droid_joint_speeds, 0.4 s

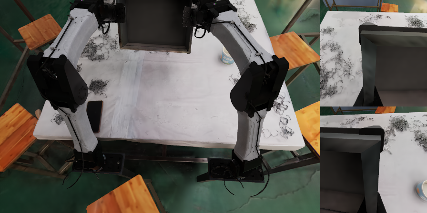R joints 23 121 123 -40 13 15, 557 -90 279, 79 9 -60, 6 -100 -7, 11. L joints -7 115 114 -35 -3 -3, 571 221 286, 81 -4 -59, -5 -100 0, 11. Camera -83 -5 728, 45 5 -89, 6 -100 -3

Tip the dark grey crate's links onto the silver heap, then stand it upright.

[-0.02, -0.20, -0.19, -0.92, -0.34, 0.19, 1.00, -0.16, -0.14, -0.07, -1.04, -0.01, -0.24, 1.00]
